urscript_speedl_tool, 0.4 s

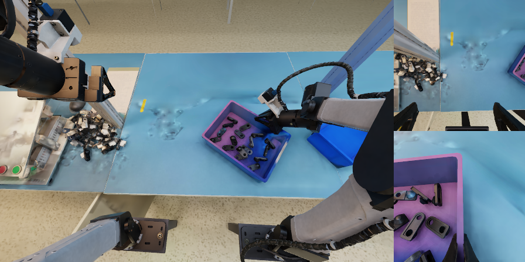R 220 515 331, -61 66 45, 64 7 76, 7. L -237 246 234, 2 88 48, 100 1 -6, 93. Camera 566, -3 88 48, 100 3 0

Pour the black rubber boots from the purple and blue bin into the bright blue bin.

speedl(in_tool([0.063, 0.060, -0.203, -0.48, -0.31, 0.78]), a=5) # right
rq_move(255) # right
speedl(in_tool([0.000, 0.000, 0.000, 0.00, 0.00, 0.00]), a=5) # left
rq_move(0) # left
